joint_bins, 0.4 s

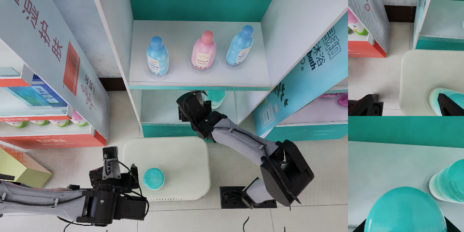R joints 41 93 56 -18 26 29, 344 -114 102, 66 2 -75, 5 -100 3, 74. L joints -96 71 60 -85 -39 -103, 91 144 184, 64 2 -77, 6 -100 2, 91. Camera -11 -11 955, 34 -3 -94, -1 -100 3

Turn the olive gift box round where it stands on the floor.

128 129 128 128 128 128 161 169 126 128 127 143 125 255
